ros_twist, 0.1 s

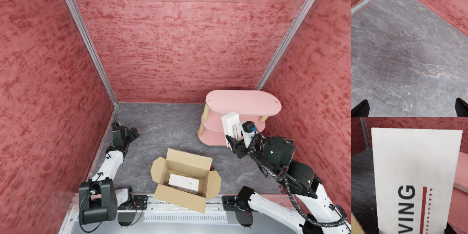R 196 -188 391, 86 40 -31, 46 -87 16, 56. L 351 347 129, 79 7 -61, 39 -83 40, 96. Camera -128 61 899, 63 0 -78, 1 -100 1

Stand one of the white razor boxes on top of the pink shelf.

right_twist: {linear: {x: 0.020, y: -0.181, z: 0.184}, angular: {x: 0.43, y: -0.77, z: -0.67}}
right_gripper: {position: 0.052}
left_twist: {linear: {x: 0.000, y: 0.000, z: 0.000}, angular: {x: 0.00, y: 0.00, z: 0.00}}
left_gripper: {position: 0.096}
